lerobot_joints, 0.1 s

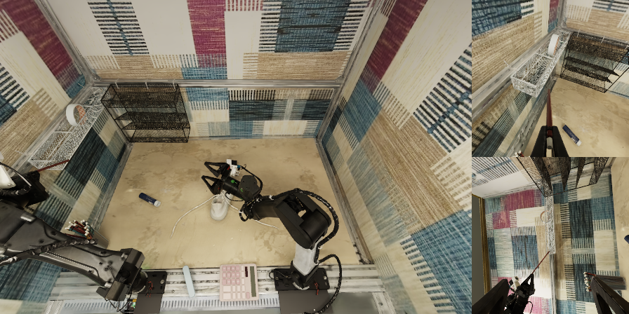R joints 39 103 44 72 -23 104, 337 48 244, 46 87 19, -6 25 -97, 85. L joints 74 62 105 -75 50 22, 179 451 465, 88 31 -35, 35 -93 6, 6. Camera -113 -64 884, 63 -1 -78, -2 -100 -1
{"right_j1.pos": 38.9, "right_j2.pos": 103.0, "right_j3.pos": 44.3, "right_j4.pos": 71.7, "right_j5.pos": -23.0, "right_j6.pos": 104.1, "right_grip.pos": 91, "left_j1.pos": 74.1, "left_j2.pos": 61.9, "left_j3.pos": 104.6, "left_j4.pos": -74.6, "left_j5.pos": 50.3, "left_j6.pos": 22.1, "left_grip.pos": 6}

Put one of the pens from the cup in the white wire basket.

{"right_j1.pos": 38.9, "right_j2.pos": 103.0, "right_j3.pos": 44.3, "right_j4.pos": 71.7, "right_j5.pos": -23.0, "right_j6.pos": 104.1, "right_grip.pos": 91, "left_j1.pos": 71.0, "left_j2.pos": 60.8, "left_j3.pos": 95.4, "left_j4.pos": -44.1, "left_j5.pos": 60.3, "left_j6.pos": 7.1, "left_grip.pos": 0}
